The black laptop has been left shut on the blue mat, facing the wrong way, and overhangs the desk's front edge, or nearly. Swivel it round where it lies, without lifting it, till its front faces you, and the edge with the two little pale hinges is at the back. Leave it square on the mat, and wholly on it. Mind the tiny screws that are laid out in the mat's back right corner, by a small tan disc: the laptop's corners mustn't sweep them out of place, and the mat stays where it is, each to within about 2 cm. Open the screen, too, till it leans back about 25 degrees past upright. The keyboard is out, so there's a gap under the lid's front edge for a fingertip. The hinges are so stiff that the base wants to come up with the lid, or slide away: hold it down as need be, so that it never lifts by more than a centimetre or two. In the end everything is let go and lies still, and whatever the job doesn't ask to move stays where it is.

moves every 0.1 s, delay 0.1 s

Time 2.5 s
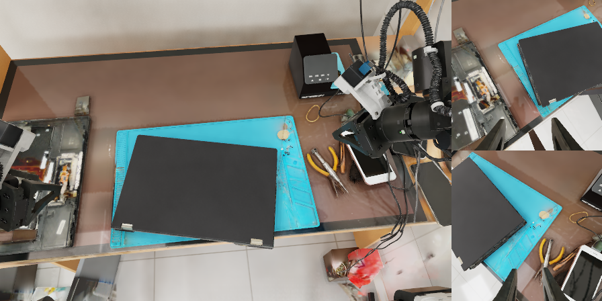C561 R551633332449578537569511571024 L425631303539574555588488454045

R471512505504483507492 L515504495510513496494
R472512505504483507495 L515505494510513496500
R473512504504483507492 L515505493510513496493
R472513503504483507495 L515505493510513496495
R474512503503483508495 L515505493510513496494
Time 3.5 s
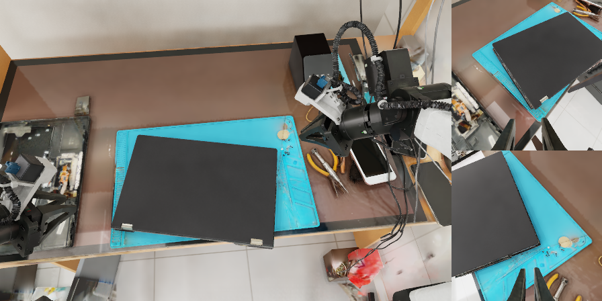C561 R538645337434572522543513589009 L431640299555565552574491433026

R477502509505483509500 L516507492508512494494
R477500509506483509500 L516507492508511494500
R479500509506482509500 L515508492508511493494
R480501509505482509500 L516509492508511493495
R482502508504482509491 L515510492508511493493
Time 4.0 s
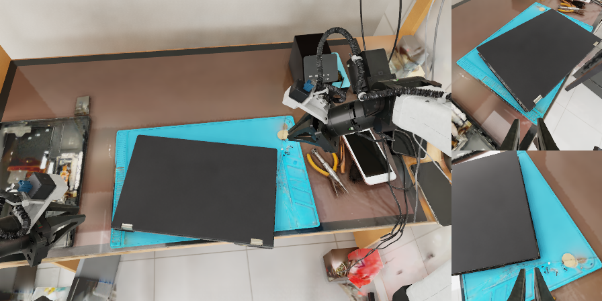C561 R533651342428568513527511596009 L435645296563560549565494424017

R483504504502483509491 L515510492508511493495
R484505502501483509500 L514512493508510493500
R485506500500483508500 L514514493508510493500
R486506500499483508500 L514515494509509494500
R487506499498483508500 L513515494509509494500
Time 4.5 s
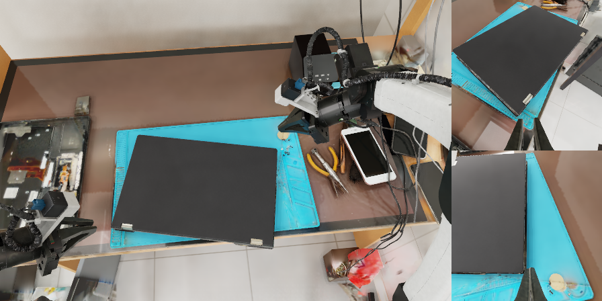C561 R529655348423564505509504600000 L438653292572556542554494416011

R487507497497483508500 L511513496509507494495
R488509495497483508500 L509512498507505494495
R489510493496483508500 L508512499507504495494
R490511493496484508500 L508512500506503495500
R491505490495488507500 L507506500505502495500
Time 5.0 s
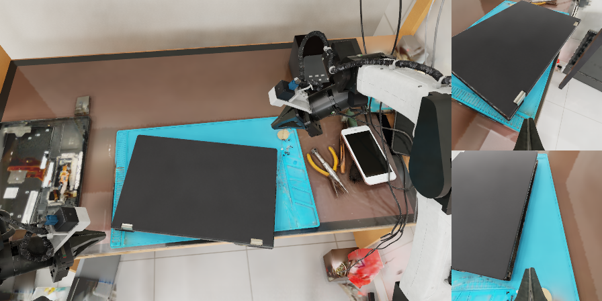C561 R526661353421561493491499600000 L441662290576552538547497412000

R493505487494490507500 L506503501504501495500
R493503487493491507500 L505501501504500495500
R493505489493491506500 L507501499502500494500
R493506489493492506500 L507501498502500494500
R494505487492493506500 L507500499501500494500
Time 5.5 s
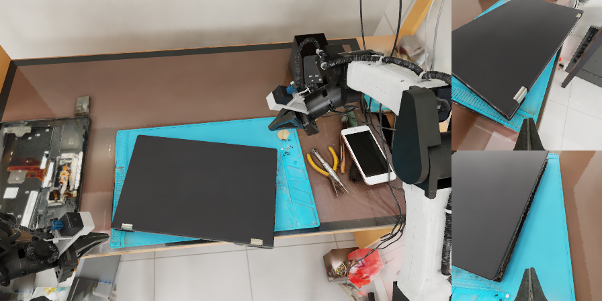C561 R526665354421560486479496598000 L440666291576552539546500411000

R494504488492494506500 L507500499501500494500
R494504489492494506500 L508500498501500493500
R494502488492495505500 L508499498500500493500
R495499487491496505500 L508497497500500493500
R495496487491498504500 L508494498501500494500
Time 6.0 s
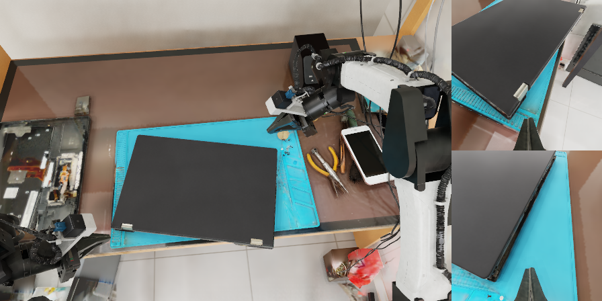C561 R525669355421559481473494596000 L440669291576552539545501411000

R495495488491499504500 L509493497500500493500
R495496488491499504500 L509493496500500493500
R495496488491499504500 L509493496500500493500
R495497489491499503500 L508494496499500494500
R496498490493500502500 L507495496499500495500
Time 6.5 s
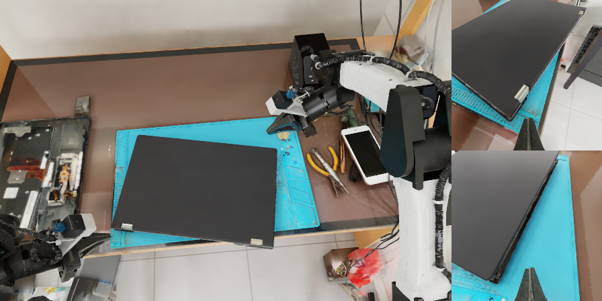C561 R525668353420556479472496596000 L441668292577549540546502411000

R498498492495500501500 L505496496498500496500
R499498495497500501500 L504498496498500497500
R501500497 L502499498
R501501498
hold
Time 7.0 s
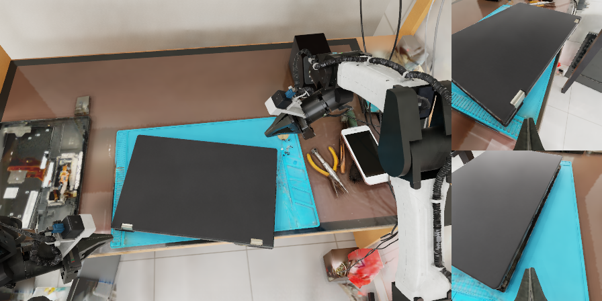C561 R524667352419553476471500596000 L442667291579547540546499411000

hold
hold
R501502500
hold
hold
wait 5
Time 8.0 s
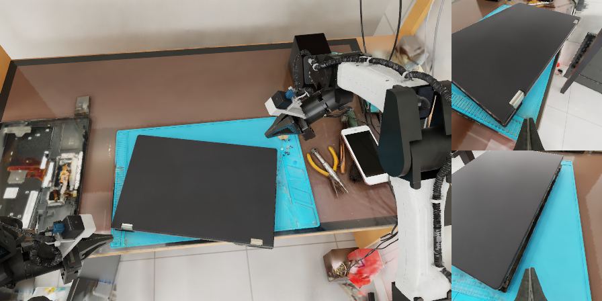C561 R524668351419553475471501596000 L442667291579547540545498411000

hold
R501506501 L499506500499500502500
R501512501 L498512500
R501519501 L497520500499500504500
R500524501 L496525501499500506500
R500523500 L494524505500500507500
R499520499 L493521508501500507500
R499511498 L493515512501499506500
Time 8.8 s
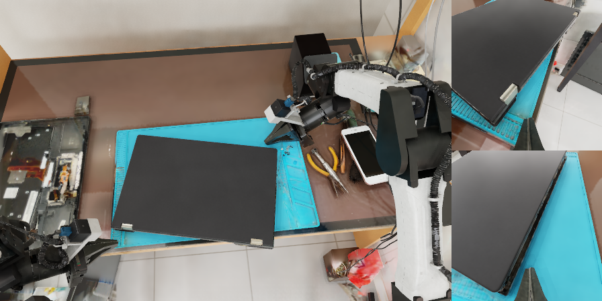C561 R524675349419553474471502596000 L443674290579548537544495411000

R498506496 L494509514502499506500
R498501495 L495506515502499505500
R497496496503500500500 L495504515501498504500
R495492492504500500500 L491502519502498504500
R494493485504500499500 L488499523502498504500
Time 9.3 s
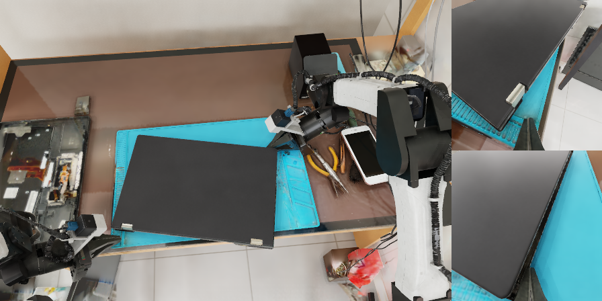C561 R524678346419552474472503596000 L444675292579550536544495410000

R496493475 L483497530502499504500
R497494465 L480495536503499505500
R498494459496500498500 L480496536502500505500
R498494458495500498500 L481497534502501505500
R498493459492499499500 L480497537505502506500
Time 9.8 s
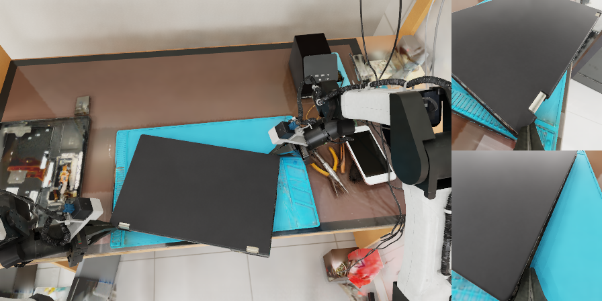C561 R525678341417553482474493596000 L441674299580550533544490411000

R498493462491499499500 L480498538508502508500
R500500500500500500500 L500500500500500500500
R500500500 L500500500
L501501496
L498500501503499502500
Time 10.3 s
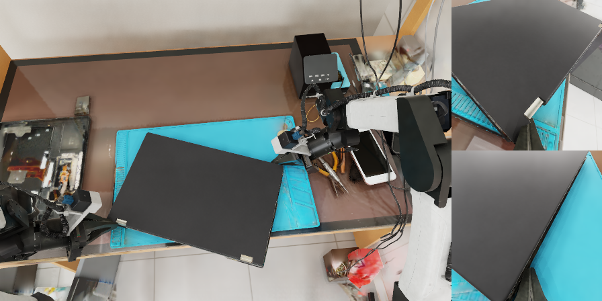C561 R526678337417553483475492597000 L442674299582550529542483411000

L496499505504499502500
L496499505504499503500
R499498501498500500500 L495499505507496502500
R499497501497500499500 L496498505510493502500
R499495501495500499500 L497498504513490501500
R499493501494500499500 L495497507515487500500
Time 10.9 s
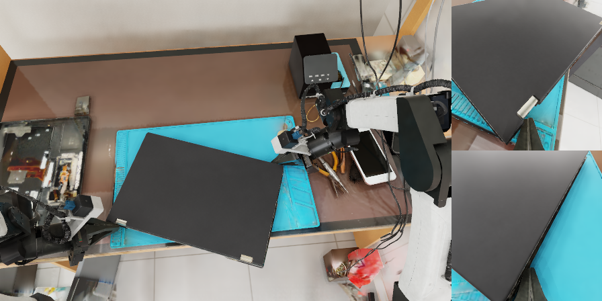C561 R526678337417553482475494597000 L442675298580549533544487411000

R500493501494500499500 L493496510517485499500
R500492500494500499500 L492495512518485499500
R500494497495500500500 L492493515515490499500
R500496496496500500500 L491492519511494500500
R500497494 L489490522509497501500
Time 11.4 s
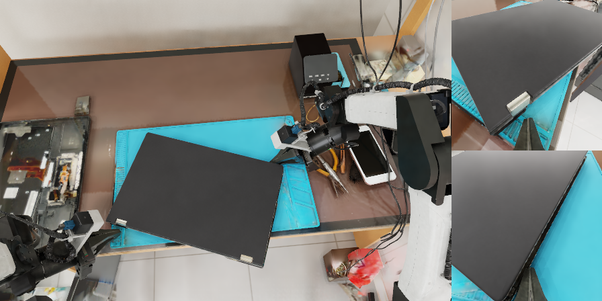C561 R526677336418553479475500597000 L442675297575543551558498418000

R500497493 L490491519506498500500
R500497490 L490491520505499500500
R500497488 L490490522504499500500
R501497483 L491490522504499500500
R502496478 L491491523504500501500
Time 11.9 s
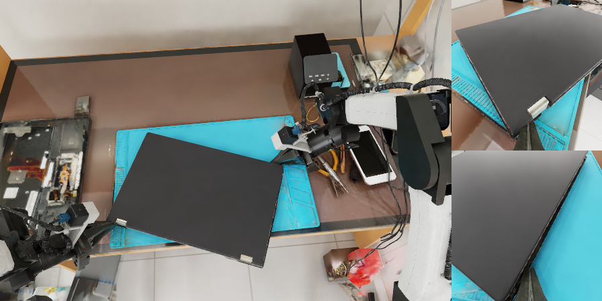C561 R526677336417552480475498597000 L441674300574542553559498420000

R502495472497499500500 L489491527505501502500
R502495467495499500500 L488492529506501502500
R502495463493499500500 L488495528506500503500
R501496460492499500500 L489494529506500503500
R500497459491498500500 L489494531507501504500
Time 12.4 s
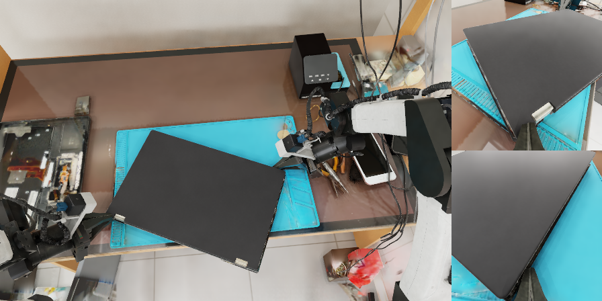C561 R528676332416551484477492597000 L439673305575541552559494419000

R499498458490498500500 L488494533507501504500
R499498459490498500500 L489494532508502504500
R498499460490498500500 L490494532508502505500
R497499460491497500500 L491494532508503505500
R497499461491497501500 L492495532507503504500
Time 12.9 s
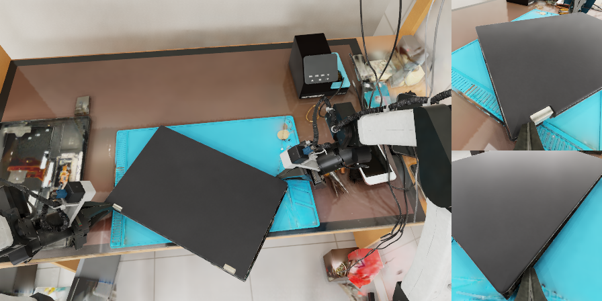C561 R529676325414549484477493597000 L438673311576541551557495418000

R496499460490497501500 L493495532507503504500
R496499461491497501500 L494495532507503503500
R495499461491497501500 L496495531507503503500
R494499462492497501500 L496495531507503503500
R493499462492497501500 L498495530507504503500
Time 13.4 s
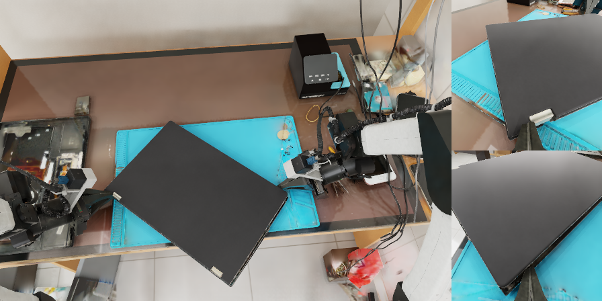C561 R529676320413547483478493597000 L437673317577541549555495417000

R492499462492497500500 L499495530507505503500
R492498464492496500500 L500495530506506502500
R492499464492496500500 L502496528506507501500
R500500500500500500500 L500500500500500500500
R500500500 L500500500500500500500
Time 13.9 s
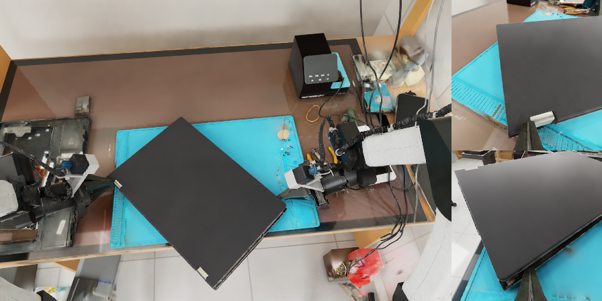C561 R528676314412544482478495597000 L437673324579541546552497414000

R501501506
R501501506 L498498505
R501500506 L497498505
R501499505 L497498505
R501498504 L497498505
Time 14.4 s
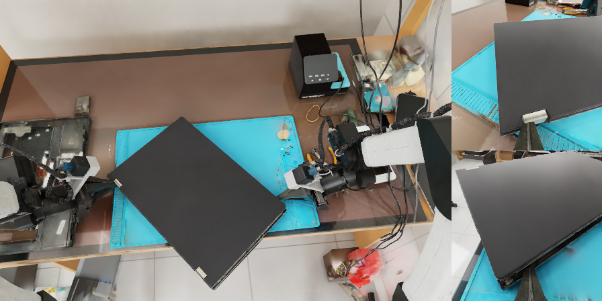C561 R528676314412544482478496597000 L438674323579541545551496414000

R501498505 L497498505
R501499503500500500500 L498498506
R500499500 L498498507
R499500496 L499498508502501501500
R499500492498499500500 L501498509502502501500
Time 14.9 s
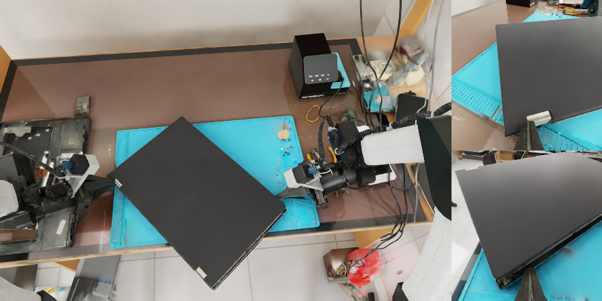C561 R528676315412544482478495597000 L437673324579541546551497414000

R498500490 L503498510501503500500
R497500486497499500500 L505498511502504500500
R496500481496499500500 L506499514503505500500
R495499476496498500500 L507499516504507500500
R493499471495497500500 L509500519504509499500
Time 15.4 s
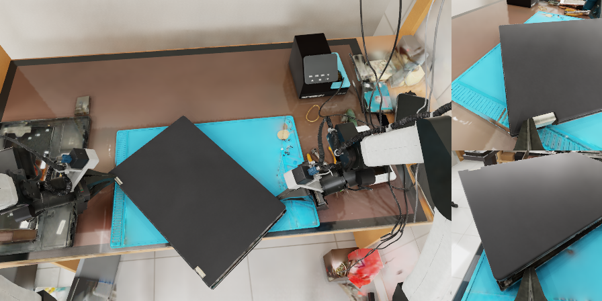C561 R528676314412544482478496597000 L437672327579541545550496414000

R491499467495496500500 L510500520504510499500
R490500466495495501500 L512501519504511499500
R489500466495494501500 L515501516504511498500
R489499468495494501500 L516501514503511497500
R500500500500500500500 L500500500500500500500
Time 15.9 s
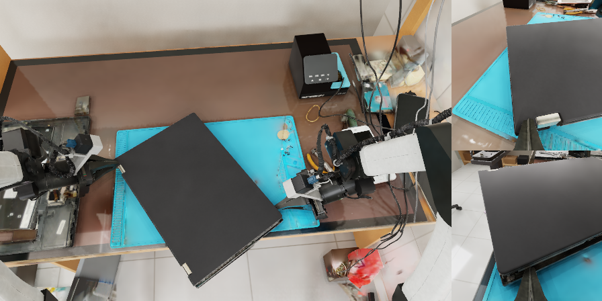C561 R527676309412542479476498597000 L438672336583541539542500409000

R500500500 L500500500500500500500
L501500497
L501498500
hold
R500500501499498501500 L498500498
R500500501498497502500 L496502495501498500500
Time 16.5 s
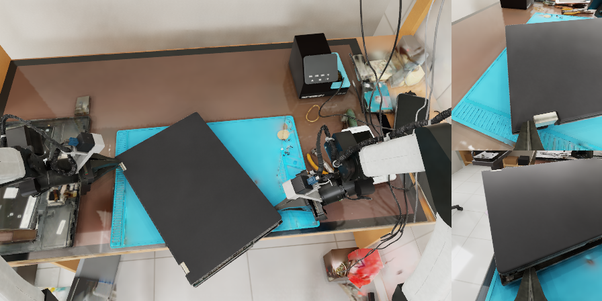C561 R526676308412541479476498597000 L438673336583541538542500409000

R500500501497495504500 L498504493500497499500
R500499498496493505500 L500506492500497498500
R499497494496494505500 L501504496501497499500
R498494490496495506500 L502501502
R496491486497498505500 L503498505502499499500
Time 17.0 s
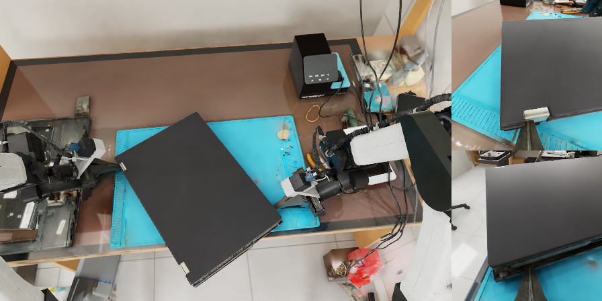C561 R526678309413540472468498595000 L439675334583540539543497410000

R495490485496499505500 L504497507
R493490482496500504500 L506496508503501500500
R492489478496500504500 L508495510503502500500
R490488474496499503500 L511495513503505500500
R488488474496498503500 L513495515503506500500
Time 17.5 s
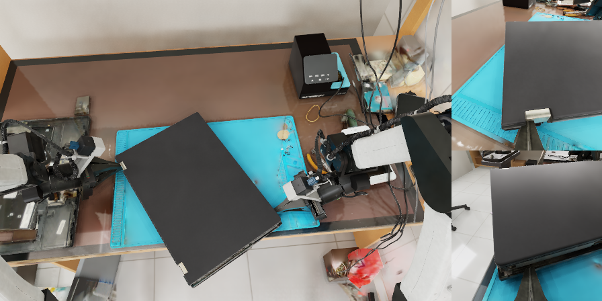C561 R526677306412539472469498595000 L439674335583540539544497410000

R486488474496498504500 L515498516502508499500
R486489475497498504500 L515503513500509498500
R486489478498499504500 L516505511500510497500
R485491479498498504500 L519504510500511497500
R485492480499498503500 L521504508500512497500
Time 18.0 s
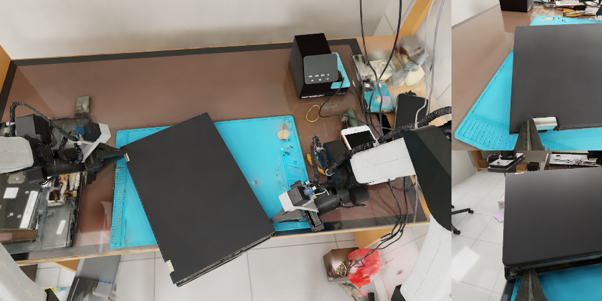C561 R523675300412537471469500595000 L441673343585540535538500407000

R484493481499498503500 L523504507500512496500
R485494482501498503500 L524505505499512496500
R485494483501498503500 L525505503498512495500
R484494485502499503500 L526506502497512495500
R483494486502499503500 L527506501497511495500
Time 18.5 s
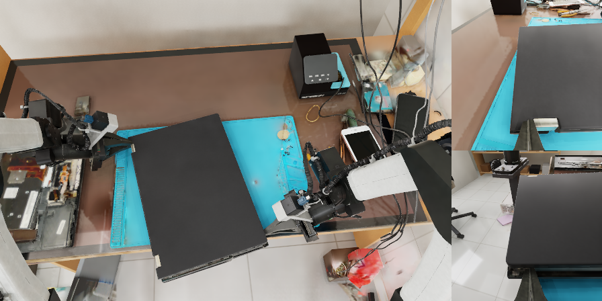C561 R519675295412535469468503595000 L445673349588539527528503404000

R483494488503499503500 L527506499496511495500
R482493490503500503500 L528506499496511495500
R482494491504500503500 L529507498496511495500
R481493492504501503500 L529507498495510495500
R480493495505501503500 L529507497495510495500
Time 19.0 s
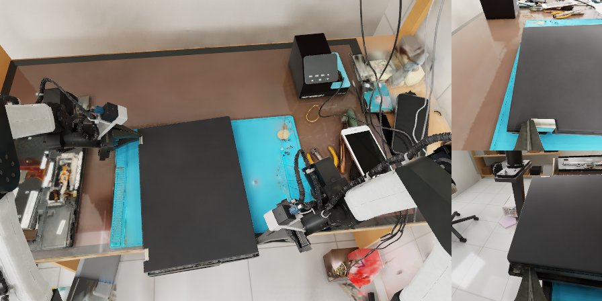C561 R515675289411534469469506595000 L449673354590538519519504402000

R479493497506502503500 L529508496494510495500
R478492499507503502500 L529508496494510495500
R477491500508504501500 L530509495494509495500
R476490502508506501500 L530509494493509496500
R476489503509508501500 L531509493493509496500
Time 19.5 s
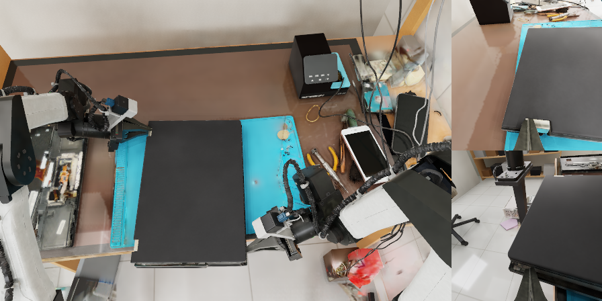C561 R509675285411535469470508595000 L455673358592537513511505401000

R475488505509509501500 L531509493493509496500
R474486506509510501500 L531510492493508496500
R474486508509510502500 L531510491492508497500
R473485509510511502500 L531510491492508497500
R473484511510514503500 L532511491492508497500
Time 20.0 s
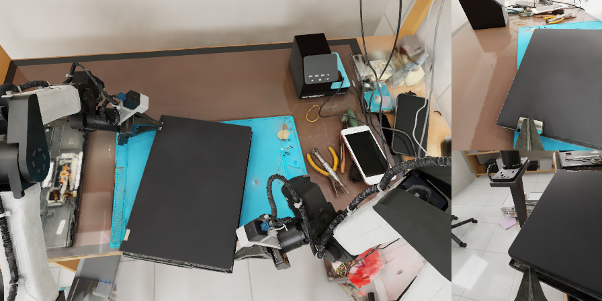C561 R503675282412539473475510596000 L461672361593537507505506400000

R472484511510517504500 L532511490492508497500
R500500500500500500500 L500500500500500500500
R500500500500500500500 L500500500500500500500
R507500504 L500501498
R503497503 L502501497
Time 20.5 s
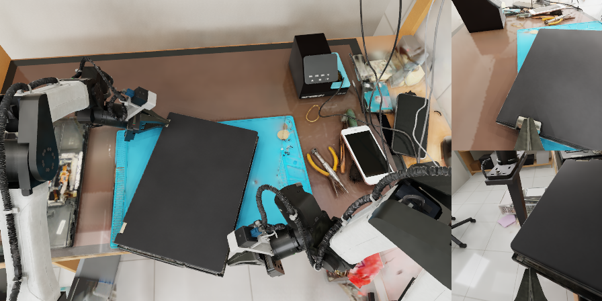C561 R501677279414544474479514597000 L464672363593537504502506400000

R501494504502499503500 L500501498
R498492503503498504500 L500501498
R497491503503498505500 L500501498
R496490503504498506500 L500501498
R495490504504499506500 L500501498
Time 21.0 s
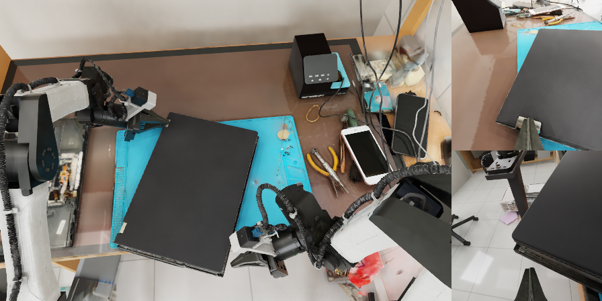C561 R503678279415545473479516596000 L464672363593537504502506400000

R495490504504499505500 L500501498
R495491505504499505500 L500501498
R496492504504500504500
R496493504503500504500
R497495503502500502500
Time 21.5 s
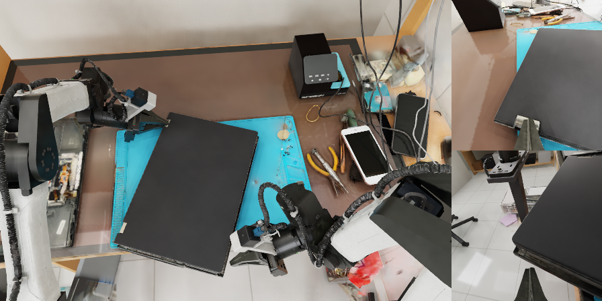C561 R502677280414543474477513596000 L464673362593537504502506400000

R499497501
R499498501
hold
hold
hold
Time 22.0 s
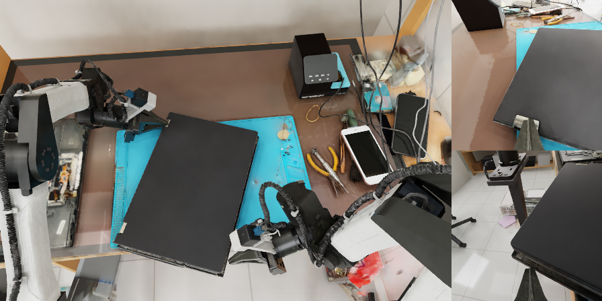C561 R501676280413542474477511597000 L464673362593537504502505400000

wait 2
R501502499
R505494500496502499500 L497489501500498500500
R508486501493505499500 L494479502500496500500
R514476506487509499514 L492462497500491500500
R520474506481511498505 L492447493499486500500
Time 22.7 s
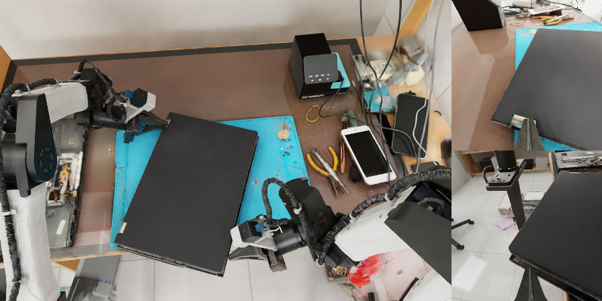C561 R501671283411539477479510597001 L464671361593537505503504400000

R523484505476512496500 L498453484500482501500
R523494502473510495500 L503466482501480502500
R519503499474508494506 L505485484501481502500
R517506501475508495507 L508494487500480503500
R514503505476508497507 L512494488502479503500
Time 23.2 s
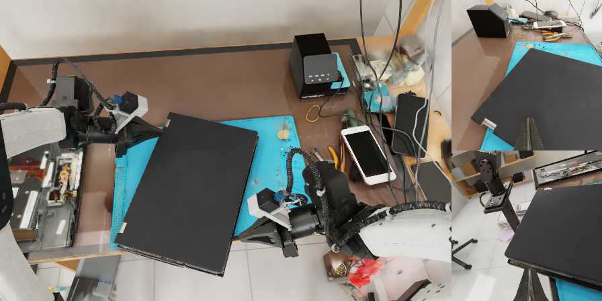C561 R507661289407534484493526596003 L464658346591538519521498402000

R513502507478508497500 L512490488503480503500
R511502510479509498500 L511485490506479502500
R509502512479509498500 L510483491506477502500
R508502513480509499500 L509486490505478502500
R507502516480509499506 L510485490505477502500
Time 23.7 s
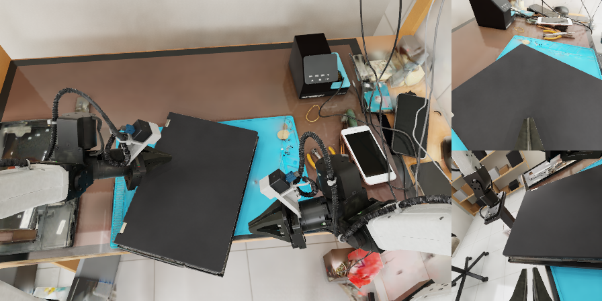C561 R511660295406531489504546589006 L471659330584543533538495408000

R507502518480509500506 L510484490506475501500
R505503518481508500500 L509486491505476501500
R506503518481509500500 L509486491505474500500
R506502519481509500500 L509485493505472500500
R505501519483509500500 L507486494504473500500
